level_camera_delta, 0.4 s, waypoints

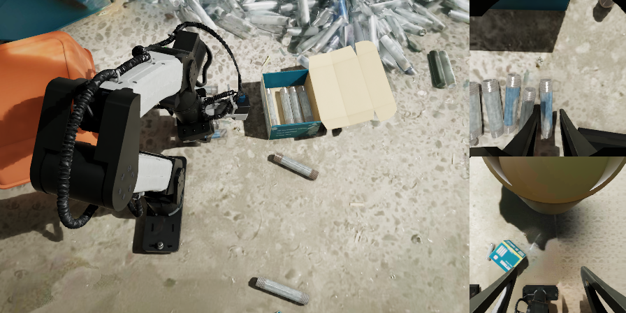R 124 442 -277, 44 90 -1, -2 0 -100, 94. L -64 717 387, 22 97 3, 15 -1 -99, 32. Camera 750, 0 91 42, 100 0 0

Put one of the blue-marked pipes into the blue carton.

R500500500 L499515500499500501501
